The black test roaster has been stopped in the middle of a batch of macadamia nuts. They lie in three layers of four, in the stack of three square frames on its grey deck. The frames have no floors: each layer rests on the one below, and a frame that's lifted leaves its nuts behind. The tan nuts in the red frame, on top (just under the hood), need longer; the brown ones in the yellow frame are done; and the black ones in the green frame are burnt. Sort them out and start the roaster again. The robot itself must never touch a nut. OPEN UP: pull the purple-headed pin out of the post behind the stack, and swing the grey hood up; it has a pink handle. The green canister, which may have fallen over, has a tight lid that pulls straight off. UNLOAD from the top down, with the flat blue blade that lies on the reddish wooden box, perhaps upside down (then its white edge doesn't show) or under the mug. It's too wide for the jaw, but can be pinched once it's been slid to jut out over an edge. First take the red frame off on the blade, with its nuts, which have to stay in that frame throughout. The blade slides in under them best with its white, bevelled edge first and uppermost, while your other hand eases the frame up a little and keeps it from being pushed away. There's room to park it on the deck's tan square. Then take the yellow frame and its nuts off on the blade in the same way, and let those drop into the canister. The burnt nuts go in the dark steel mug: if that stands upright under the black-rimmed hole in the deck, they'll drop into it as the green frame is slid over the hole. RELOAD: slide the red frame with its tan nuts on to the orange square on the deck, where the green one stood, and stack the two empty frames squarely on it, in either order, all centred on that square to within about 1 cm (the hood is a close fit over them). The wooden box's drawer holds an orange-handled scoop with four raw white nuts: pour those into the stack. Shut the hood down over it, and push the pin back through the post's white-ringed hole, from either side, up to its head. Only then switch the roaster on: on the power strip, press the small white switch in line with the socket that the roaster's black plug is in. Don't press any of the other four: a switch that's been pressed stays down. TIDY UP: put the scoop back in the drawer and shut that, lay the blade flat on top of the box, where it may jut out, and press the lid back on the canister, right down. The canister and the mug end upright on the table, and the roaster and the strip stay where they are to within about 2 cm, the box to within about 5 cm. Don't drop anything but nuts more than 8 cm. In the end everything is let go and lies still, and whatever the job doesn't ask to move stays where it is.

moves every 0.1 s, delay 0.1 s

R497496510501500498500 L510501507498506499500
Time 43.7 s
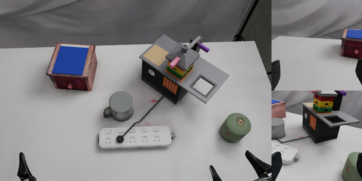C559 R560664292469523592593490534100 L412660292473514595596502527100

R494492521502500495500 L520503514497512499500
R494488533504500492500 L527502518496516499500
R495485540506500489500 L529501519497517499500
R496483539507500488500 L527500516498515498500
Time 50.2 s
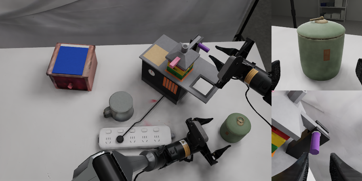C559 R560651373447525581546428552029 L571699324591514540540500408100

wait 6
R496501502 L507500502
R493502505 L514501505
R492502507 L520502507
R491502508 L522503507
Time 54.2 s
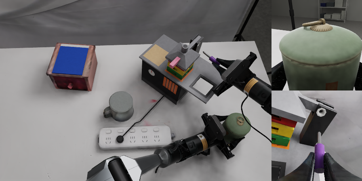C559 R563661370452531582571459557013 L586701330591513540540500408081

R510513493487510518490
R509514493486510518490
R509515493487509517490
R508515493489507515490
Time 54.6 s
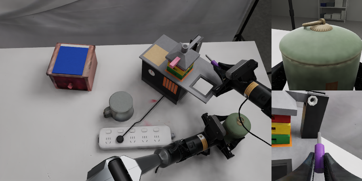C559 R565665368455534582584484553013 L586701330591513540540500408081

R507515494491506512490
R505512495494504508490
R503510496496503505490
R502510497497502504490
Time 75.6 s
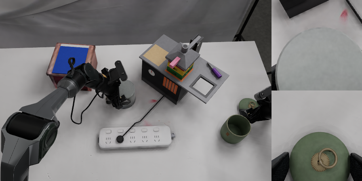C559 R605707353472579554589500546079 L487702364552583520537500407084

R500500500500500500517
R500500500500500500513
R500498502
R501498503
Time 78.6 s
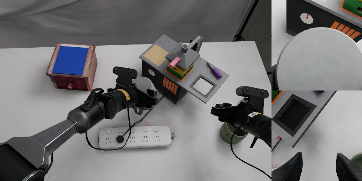C559 R565671333481573565595531493045 L506676351548567558588468464084

R474491488508510513500 L509484496503490484490
R472490486510509515500 L509483495503490482490
R470490484511510519500 L509482494501488478490
R471489484512509521500 L509481494501488477490
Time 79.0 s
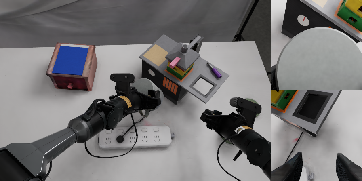C559 R553670325477564573587548486045 L508673348550557565585452477084

R474488485511509523500 L508480495501489476490
R477487486511508524500 L507479495502491476490
R479487487511506524500 L506478495502492476490
R479485488511503524500 L505478495502493476490
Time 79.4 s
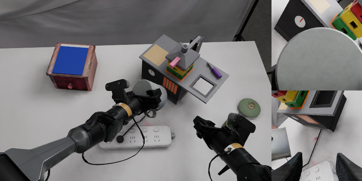C559 R546669320470553580572567483045 L509670347553547570575435487084

R480483489511501524500 L505478495502494475490
R480482489510500524500 L504477495501495475490
R480481489510499524500 L504477495501496474490
R481480489509498524500 L503477495501497474490
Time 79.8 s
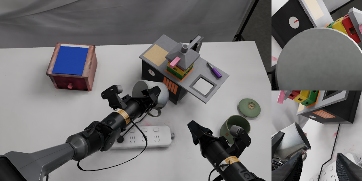C559 R539666315459535584549586488045 L509665345557533575555417495084

R481479490508497525500 L503477496501499474490
R480480491507495524500 L502477496500501475490
R478480493506493524500 L502478496499503475490
R477481494505492523500 L501480496498503475490
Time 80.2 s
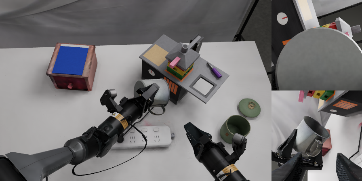C559 R533660312449517585524597495045 L510660343563518576531405497084

R475482500504492520500 L500482497498504477490
R476485506503493516500 L501485497498505480490
R478488509503494513500 L501489498499505484490
R484487508503495510500 L501492498500504489490
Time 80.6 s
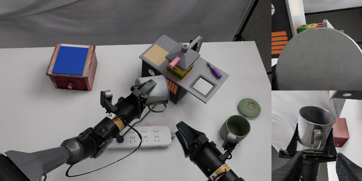C559 R526658312441507580507600496045 L509655343568506574509400500084

R488488509503497506500 L501495499501502494490
R491491510503499504500 L501496499501501497490
R492493510503500502500 L501497499
R493493510503500502500 L501498500
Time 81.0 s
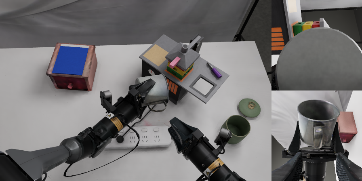C559 R522657315439505579503600496045 L509655343569504573505400501084

R493492509503500502500 L501498500
R493492509503500502500 L501497500
R493493509502500502500
R495493507
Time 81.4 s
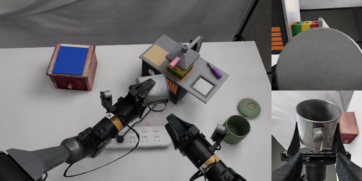C559 R520657317439504579502600497045 L510654342569502572504400500084

R497493504
R498495503
R498496502
R498495502
R499495502
R499496502
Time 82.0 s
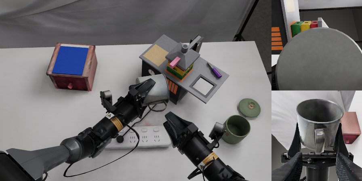C559 R520656318438503579501600497045 L510654342569502572504400500084

R499497501
R500498501
hold
hold
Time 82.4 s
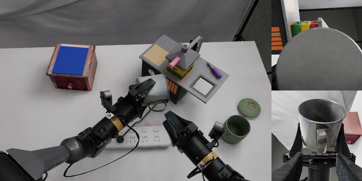C559 R519655318438502579501600498045 L510654342569502572504400500084

hold
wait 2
R496501506500499501500
R492501512500498502500
R490500515500497503500
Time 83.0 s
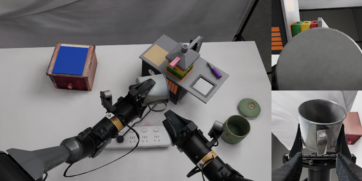C559 R518656320438502578500600498045 L510654342569502572504400500084

R491500513500497503500
R492500511499497502500
R495500507
R496500506
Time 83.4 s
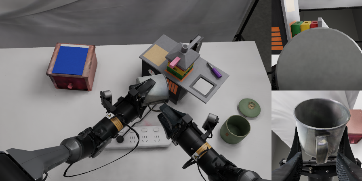C559 R516656324436500577497600498045 L510654342569502572504400500084

R496502506499499501500
R496503507
R495502507499499501500
R496500506500499502500
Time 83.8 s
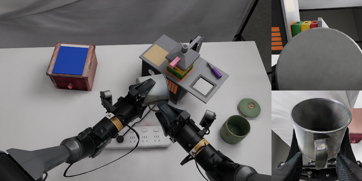C559 R514656326435500576496600497045 L510654342569502572504400500084

R497500504
R499500502
hold
hold
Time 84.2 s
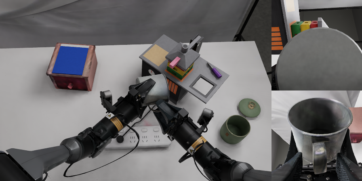C559 R513656327434499576495600497045 L510654342569502572504400500084

hold
hold
R500499500500500500460
R500499500500500500460
R500499500500500500470
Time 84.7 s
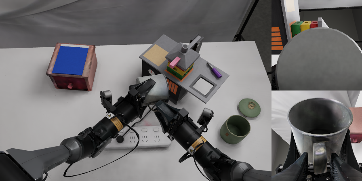C559 R513656327434499576495600497015 L510654342569502572503400499084

R500499500500500500485
R500499500499500500486
R500499500499500500486
hold
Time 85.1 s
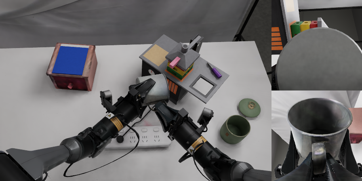C559 R513657327434500575496600497015 L509654343569502572503400500084

hold
hold
hold
hold
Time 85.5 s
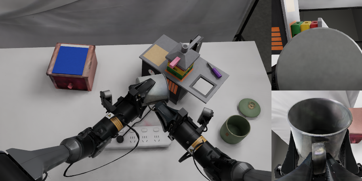C559 R513656327434500575497600497015 L509654343569502572503400500084

hold
L500500500501500500516
L500500500501500500516
L500500500501500500513
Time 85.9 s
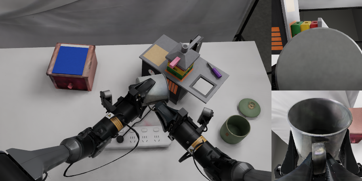C559 R513657327434501575495600494014 L510653343569501572503400499098

L500503499
R500498499503500499490 L500504499
R500498499503500499490 L500504500
L499504500
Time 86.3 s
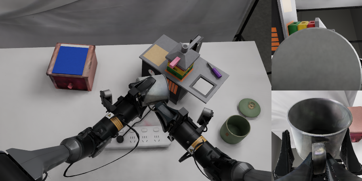C559 R513657327434501575495600494014 L510653343569500572503400498099

L490504491
L481503481
L471504475499499502500
L465502476501498503500
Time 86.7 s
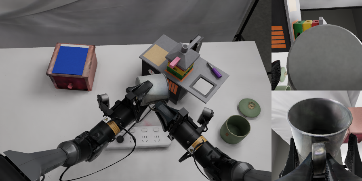C559 R513656327434500575495600497014 L505655338569502572504400499099

L473502483501499503500
R508504495501501497490 L477505500501496509500
R515507489502502494490 L479507515502493515500
R521513490504504487490 L478509526502491520460
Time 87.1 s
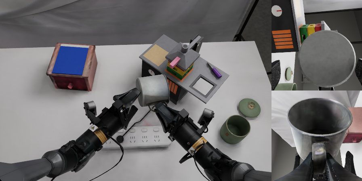C559 R515658326435501576498600497014 L497656336566507575512401498099

R522516493506505483490 L479510532502491522460
R521521495506505479490 L478508535501491522476
R519525494505506478490 L477507536501492523495
R519528493503507478490 L476508536500493523500
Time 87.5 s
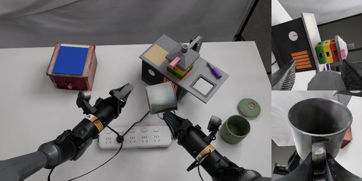C559 R522664323439509579519598504014 L490659347556520581537407498060

R520531493501508477490 L476509536499493523500
R519534492499508477490 L475510536498494524500
R519537491498508476490 L473510536497495524500
R520537491496508476490 L472509536497496524500
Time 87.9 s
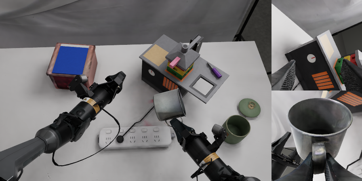C559 R528672321449519584542590505014 L483661359544533584560420500060

R520535491496508477490 L471508536497497523500
R515526494496506484490 L480507524497498516500
R515524494496506484490 L479507523497499515500
R516524494496506482490 L477506527497499517500
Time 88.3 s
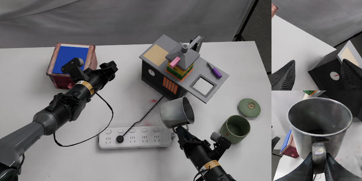C559 R533679319460528587560580501014 L475663369534543584576435503060

R513522494496505485490 L481505523497500514500
R515522494496506484490 L478505525497501516500
R516521494496506483490 L476506527497501517500
R514519495496505484490 L478505524497501516500
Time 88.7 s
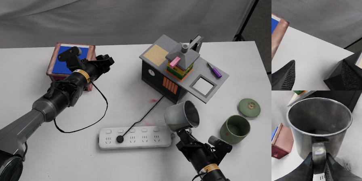C559 R537684318471534589573569497014 L468665378526550583586449504060

R515518496496505484490 L475506525497502516500
R515518496496505483490 L474507528496502516500
R512515497496504485490 L477506524496502513500
R512515499496505483490 L476508525496502513500
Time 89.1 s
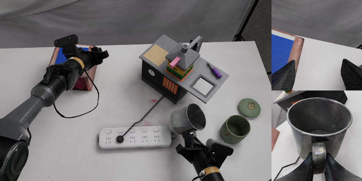C559 R542688317483539590584554492014 L459667387518556581594466502060

R512514501496506482490 L475509526496503514500
R508512500497505486490 L481507519497502510500
R509511502496505485490 L481508519496502510500
R509511504495506482490 L479509522496502510500
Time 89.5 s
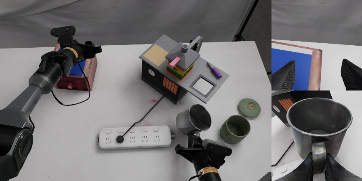C559 R545690318494542591591541488014 L453669394513560579598479500060

R509510509494506479490 L477512525497504512500
R509510512494506478490 L475514524497504512500
R509509523493506478490 L476515522497504510500
R509508533493505479490 L479514519496503509500
